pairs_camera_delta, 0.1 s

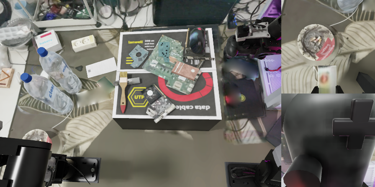R 401 -167 699, -11 26 96, 2 -96 26, 73. L -426 188 674, 1 3 100, 96 -28 0, 21. Camera 701, -10 -36 -93

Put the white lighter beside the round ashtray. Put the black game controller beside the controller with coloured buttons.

R: position x=+20 y=+6 z=+33 rotation rx=-4.0 ry=+0.5 rz=+0.1 grip=-10 | L: position x=-20 y=+31 z=+9 rotation rx=+2.1 ry=-3.5 rz=-4.8 grip=-10
